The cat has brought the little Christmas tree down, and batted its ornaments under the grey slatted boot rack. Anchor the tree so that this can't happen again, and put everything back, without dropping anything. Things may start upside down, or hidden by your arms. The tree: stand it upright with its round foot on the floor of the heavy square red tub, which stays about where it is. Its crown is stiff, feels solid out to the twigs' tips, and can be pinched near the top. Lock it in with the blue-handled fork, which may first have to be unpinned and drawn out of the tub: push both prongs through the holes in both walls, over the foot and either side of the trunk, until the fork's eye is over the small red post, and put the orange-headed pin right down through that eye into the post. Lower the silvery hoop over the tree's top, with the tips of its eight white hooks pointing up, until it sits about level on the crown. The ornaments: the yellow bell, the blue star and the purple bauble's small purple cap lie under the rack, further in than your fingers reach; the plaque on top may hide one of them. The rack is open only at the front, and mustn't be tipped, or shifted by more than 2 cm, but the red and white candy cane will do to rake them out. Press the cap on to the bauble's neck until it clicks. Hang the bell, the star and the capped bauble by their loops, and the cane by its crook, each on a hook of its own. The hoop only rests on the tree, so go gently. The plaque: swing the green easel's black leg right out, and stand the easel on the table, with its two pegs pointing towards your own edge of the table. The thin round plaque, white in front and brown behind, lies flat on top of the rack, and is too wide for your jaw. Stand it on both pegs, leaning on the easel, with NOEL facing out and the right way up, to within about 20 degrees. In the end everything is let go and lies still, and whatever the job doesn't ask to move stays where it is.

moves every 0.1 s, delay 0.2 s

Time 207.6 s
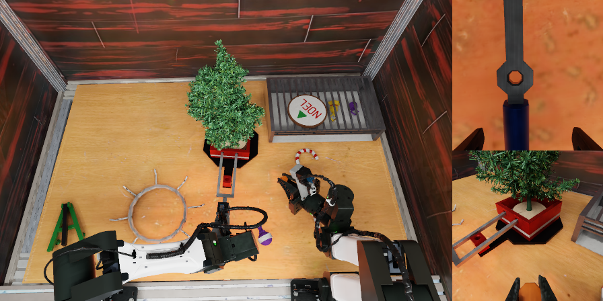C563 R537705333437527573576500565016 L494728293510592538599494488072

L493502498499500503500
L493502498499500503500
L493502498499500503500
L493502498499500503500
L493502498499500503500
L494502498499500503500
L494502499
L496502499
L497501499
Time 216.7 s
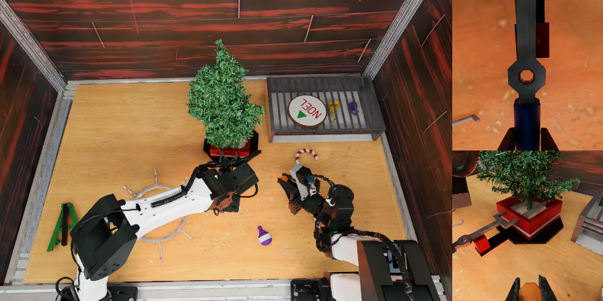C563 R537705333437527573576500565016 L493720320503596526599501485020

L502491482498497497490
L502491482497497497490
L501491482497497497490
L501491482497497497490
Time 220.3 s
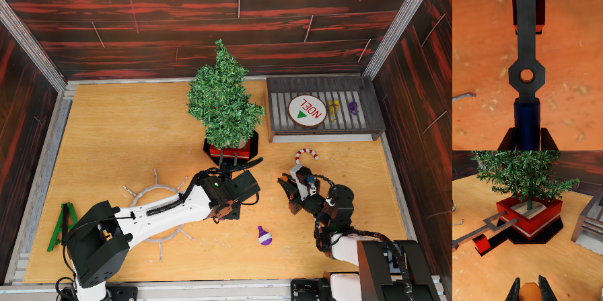C563 R537705333437527573576500565016 L493718314503597523599500487020

L509500526504500497490
L509500529505500497490
L509500533506500498490
L509500536507500498490
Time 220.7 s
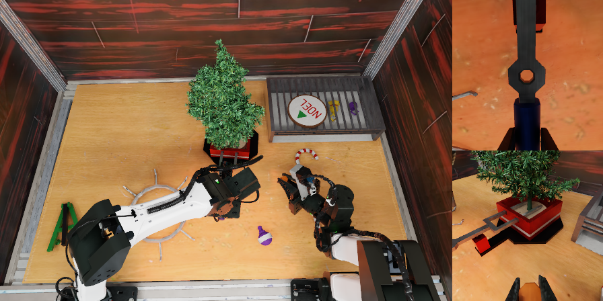C563 R537705333437527573576500565016 L493717314503598520599500487020

L509500539508499498490
L508500541509500498490
L507500536509500498490
L507499534509500498490
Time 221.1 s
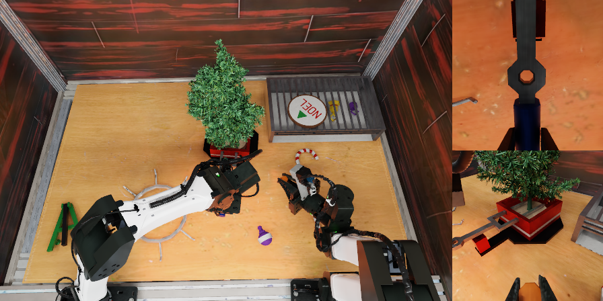C563 R537705333437527573576500565016 L493718317503598518599499487020

L507499531509499498490
L507499530509499498490
L507499528509499499490
L507499528509499499490
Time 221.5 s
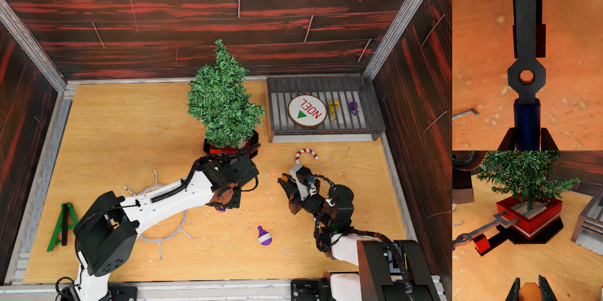C563 R537705333437527573576500565016 L493718320504598518599498486020

L507499527509499499490
L506499525509499499490
L506499523509499499490
L506499523509499499490
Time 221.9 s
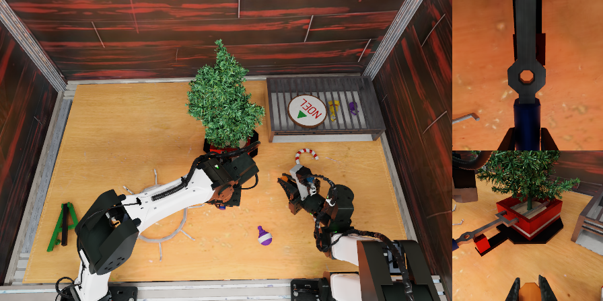C563 R537705333437527573576500565016 L494718322504598518599498487020

L506499523509499499490
L506499523509499499490
L506498523509499499490
L505498522508499499490
L505497519507499499490
L504497518507500499490
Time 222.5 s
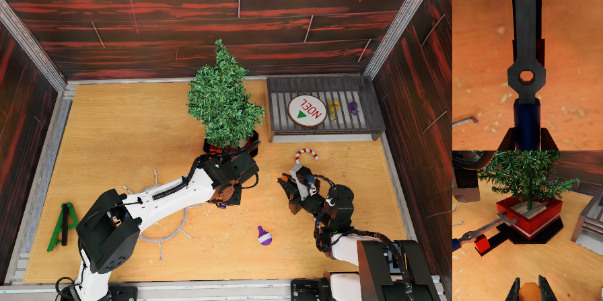C563 R537705333437527573576500565016 L494719323504598519599498487020

L504497517507500499490
L504497515507500499490
L504497515507500499490
L504496515507500499490
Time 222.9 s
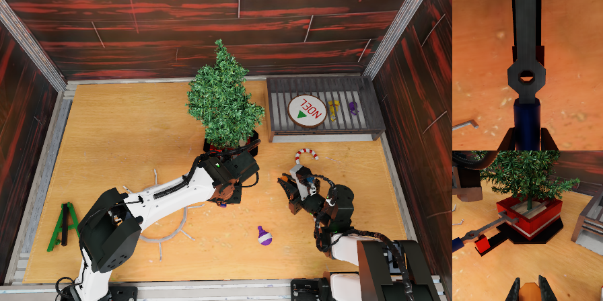C563 R537705333437527573576500565016 L494719324504598520599498487020

L504497515507500499490
L504496515507500499490
L504497515507500499490
L504497515507500499490
L504497515507500499490
L504497515507500499490
L504496515507500499490
L503496514506500499490
L503496513506500499490
L503496512506500499490
L503496512506500499490
L503496512505500499490
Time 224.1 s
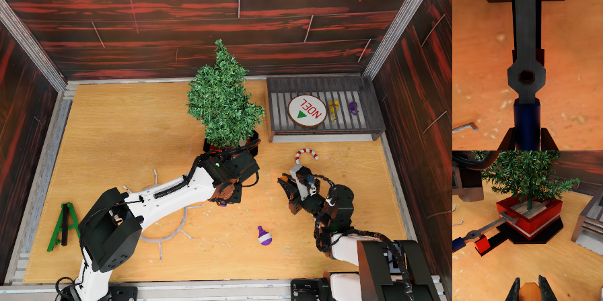C563 R537705333437527573576500565016 L494719325504598521599498487020

L503495511506500499490
L504496514506500499490
L504497516505500499490
L504497517505500499490
L504497517505500499490
L503496513505500499490
L503496513505500499490
L503496513505500499490
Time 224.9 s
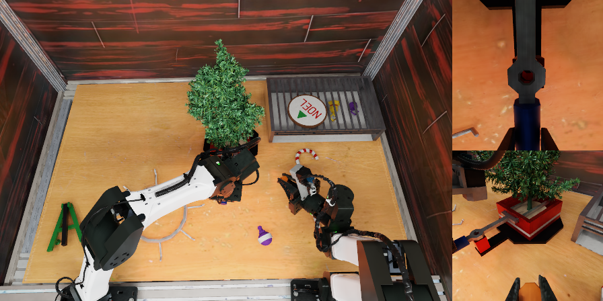C563 R537705333437527573576500565016 L494719326504598521599499487020

L504496513505500499490
L504496513505500499490
L504496513505500499490
L504496513505500498490
L503496513505500498490
L503496509505500498490
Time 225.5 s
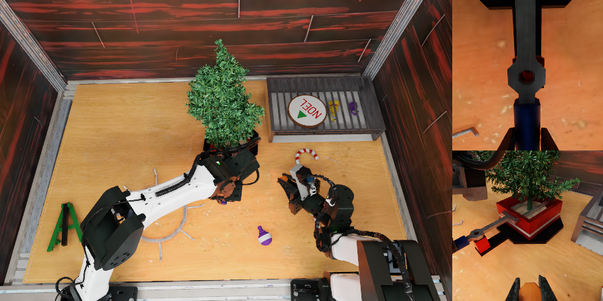C563 R537705333437527573576500565016 L494719326504598521599499487020

L502497506505500498490
L502497505505500498490
L501497503505500499490
L501497503505500498530
L501496504504500498530
L501496502504500498525
L500499492
L500500487497502499500
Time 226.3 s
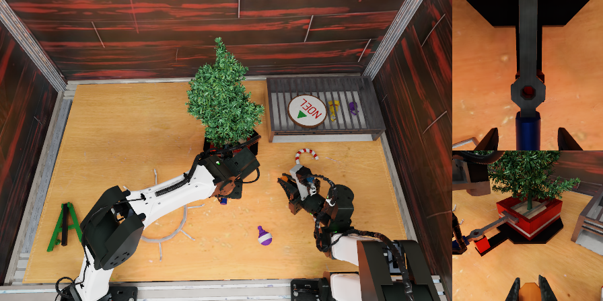C563 R537705333437527573576500565016 L495719330504596528599500489048

L501499487496502499500
L500499487496502499500
L501499486496502499500
L500499486496502499500
L500494484496502499500
L500488482496502499500
L499475476496502499500
L499462470496502499500
L497451467496502498500
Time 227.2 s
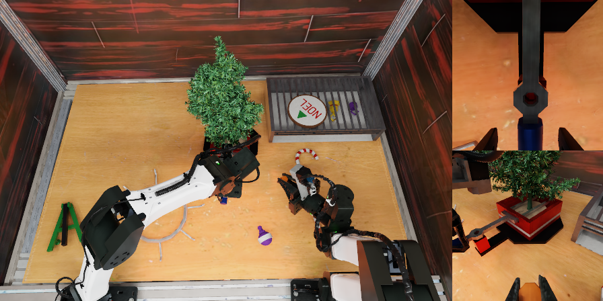C563 R537705333437527573576500565016 L494719330503596529599501489049

L496446467496502497500
L475453468497503497500
L453464467496504499500
R491497499498500498490 L432478464495506501500
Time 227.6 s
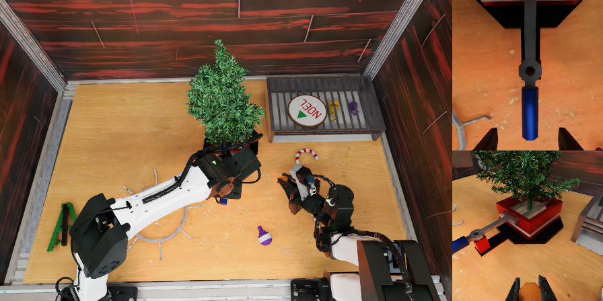C563 R537705333437527573576500565016 L494706327504595531599499488049

R481494497496501496490 L424485466494508502500
R460487495490502492490 L426488468494510502500
R447482496485504489490 L431488468495512501500
R447488501482507488490 L434489466494513501500
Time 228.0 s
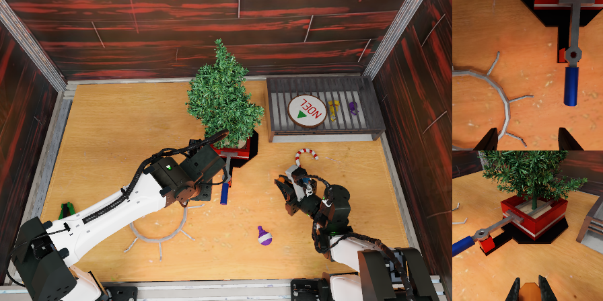C563 R532704332436529571574499567016 L472695322504594535599499490049

R456502504478511486490 L434492464492514500500
R469517511480513487490 L435493463492515500500
R475518517485512489490 L437495462491516500500
R477513522491510493490 L440499461492515499500
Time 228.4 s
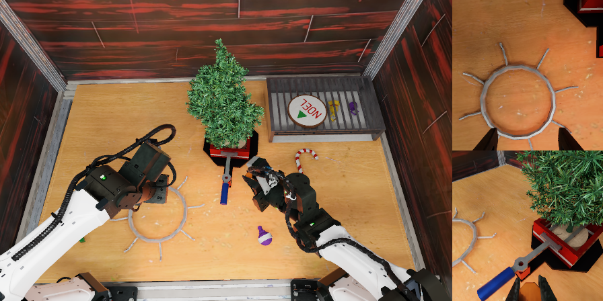C563 R509694331436541565571499571016 L447686319503591540599501488049

R474505526496508497490 L443502463493513498500
R477500523499506500490 L446508465496509497495
R481499519501505501490 L450510469499506495495
R489499513502504502490 L456512473502504493494
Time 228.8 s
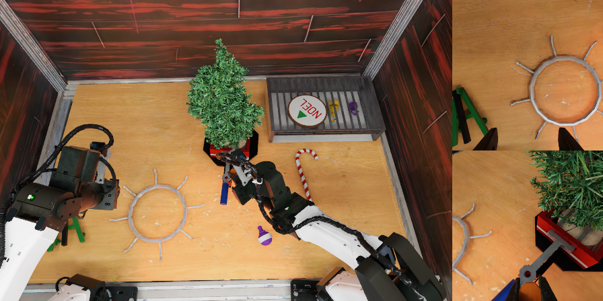C563 R500700337444554563575500566016 L419680314498590544599506492048

R493499510503503502490 L462512479505504492500
R495497507503502503490 L473511487506506491500
R495497506503502503490 L481509495509508491500
R496498505503502503490 L491506502510509491500
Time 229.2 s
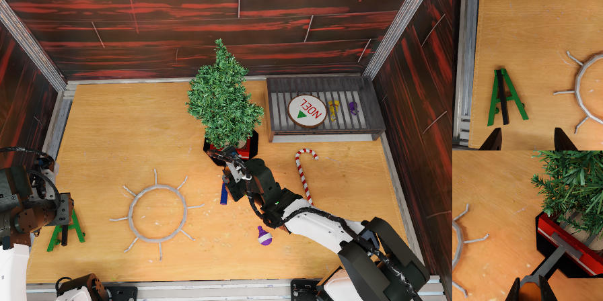C563 R498703339446556563576500565016 L393681305488588546599509508042

R497500504502502502490 L496505505511510491500
R498500502 L503505507510510491500
L506505508509510491500
L514506510508511491500
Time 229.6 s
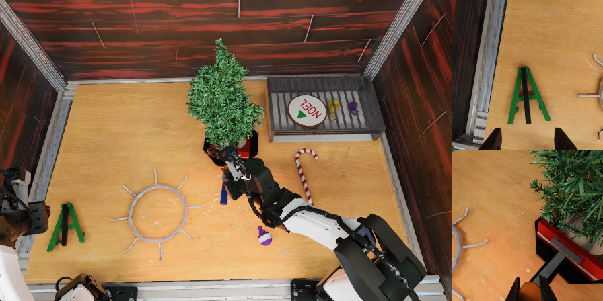C563 R497703341446554565576500564016 L381681301484585550598509515042

L518505510507511491500
L521505510506510491500
L522506509506509490500
R500502500 L522506509505509490500
